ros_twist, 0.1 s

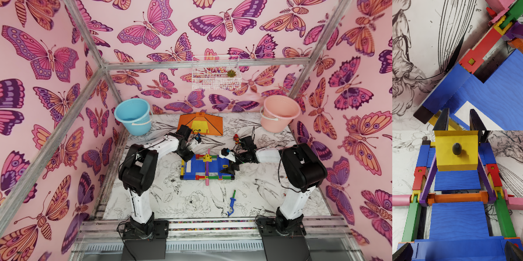R 304 -68 50, 5 82 -58, 100 -6 0, 89. L 354 114 49, 18 -24 -95, -77 -64 2, 20. Camera -118 65 872, 63 0 -78, -2 -100 -2

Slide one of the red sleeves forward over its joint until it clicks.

right_twist: {linear: {x: 0.000, y: 0.000, z: 0.000}, angular: {x: 0.00, y: 0.00, z: 0.00}}
right_gripper: {position: 0.089}
left_twist: {linear: {x: 0.027, y: -0.037, z: -0.003}, angular: {x: -0.09, y: -0.04, z: -0.68}}
left_gripper: {position: 0.019}
